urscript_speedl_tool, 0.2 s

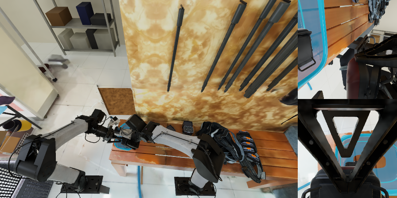R -123 716 280, -56 83 9, 18 2 98, 62. L -166 713 290, 86 48 -18, 48 -88 -5, 61. Camera 846, 0 77 64, 100 0 0

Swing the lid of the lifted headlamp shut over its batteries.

speedl(in_tool([0.001, -0.002, -0.001, 0.00, 0.00, 0.00]), a=5) # right
rq_move(104) # right
speedl(in_tool([-0.017, 0.035, 0.039, 0.00, -0.06, 0.06]), a=5) # left
rq_move(115) # left
